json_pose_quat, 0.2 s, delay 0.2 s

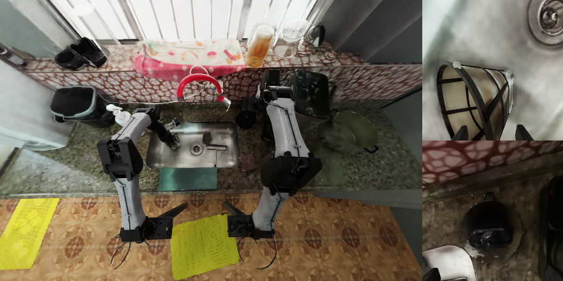R 555 -291 168, 48 -12 -87, -24 -97 0, 94. L 472 202 -26, -7 -24 -97, -83 -53 19, 43. Camera 161 -45 675, 38 -2 -92, -2 -100 1
{"right": {"position": [0.555, -0.291, 0.168], "rotation": [0.030, 0.959, -0.116, 0.255], "gripper": 0.094}, "left": {"position": [0.472, 0.202, -0.026], "rotation": [0.124, 0.874, -0.470, 0.029], "gripper": 0.043}}

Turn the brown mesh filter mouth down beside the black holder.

{"right": {"position": [0.517, -0.283, 0.164], "rotation": [0.018, 0.962, -0.124, 0.242], "gripper": 0.095}, "left": {"position": [0.471, 0.202, -0.025], "rotation": [0.126, 0.874, -0.469, 0.029], "gripper": 0.000}}
